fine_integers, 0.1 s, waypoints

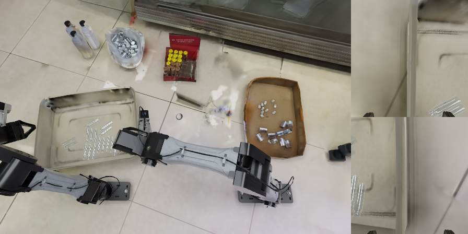R 182 157 112, 40 30 -87, 13 -95 -27, 58. L 218 603 126, 48 -18 -86, 15 -95 28, 59. Camera -4 3 851, 35 4 -94, 1 -100 -3
18155,15673,11212,-27758,-1030,-6126,5836,21814,60318,12580,27974,3109,7007,5863

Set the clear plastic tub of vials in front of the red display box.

18413,16412,11860,-27461,-811,-6412,5808,22184,60255,12250,27823,2827,7255,5782
